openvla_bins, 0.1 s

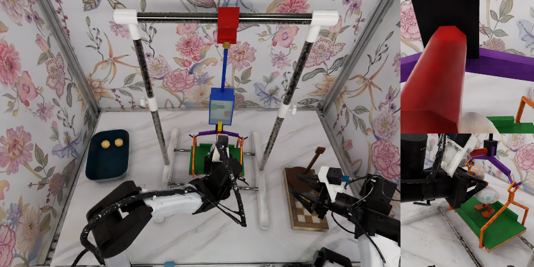R 274 145 681, -82 -33 47, 56 -64 53, 50. L 67 52 837, 5 -63 78, 100 6 -2, 21. Camera 887, 0 -64 -77

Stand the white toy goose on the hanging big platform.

128 128 128 128 128 128 135 128 129 130 128 128 128 0
